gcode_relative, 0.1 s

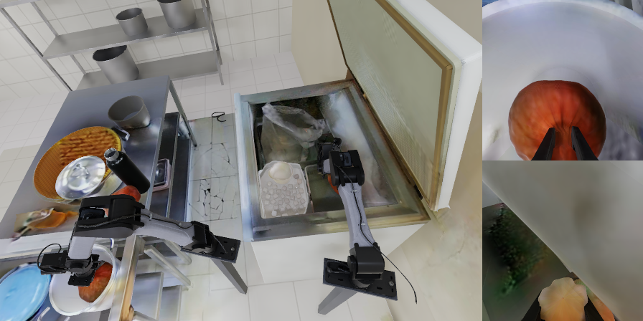R 607 -210 172, 70 -43 -56, -36 -90 24, 30. L -192 678 348, -13 47 -87, 97 24 -2, 18. Camera -220 -49 1243, 55 25 -80, 24 -96 -14

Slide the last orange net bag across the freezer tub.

T1 G91 G1 X-5.6 Y4.5 Z1.6 A0.1 B0.1 C2.1 S0.0
T2 G91 G1 X0.0 Y0.0 Z0.0 A0.0 B0.0 C0.0 S0.0
